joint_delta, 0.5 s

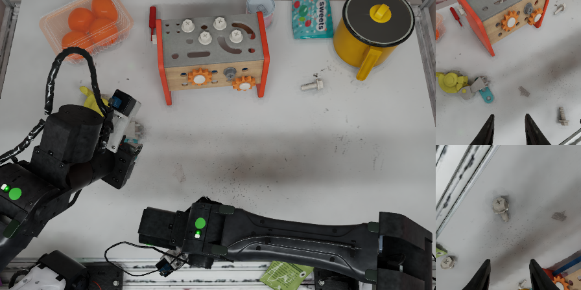R joints 79 104 83 -68 17 -53, 114 17 114, 27 -4 -96, 73 67 18, 43. L joints -29 57 58 -51 1 0, 238 165 228, 54 -33 -78, -51 -86 1, 32. Camera 12 10 876, 33 -1 -94, 0 -100 1

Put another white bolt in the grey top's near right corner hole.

R558584566420533432501 L500500500500500500499
